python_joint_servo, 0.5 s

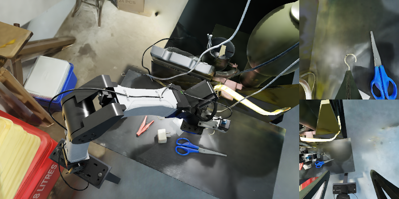R joints -14 76 99 -84 -5 -11, 273 -313 309, 48 -3 -88, -3 -100 1, 92. L joints -40 110 69 -23 16 40, 308 -57 38, 14 -49 -86, -99 -13 -9, 2. Camera 25 -6 814, 34 19 -92, 48 -88 -1
right.servo_j([-0.244, 1.334, 1.720, -1.463, -0.092, -0.197])
right.gripper.move(0.092)
left.servo_j([-0.690, 1.926, 1.209, -0.399, 0.284, 0.704])
left.gripper.move(0.002)

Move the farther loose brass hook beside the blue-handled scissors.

left.servo_j([-0.810, 1.918, 1.252, -0.400, 0.177, 0.483])
left.gripper.move(0.000)
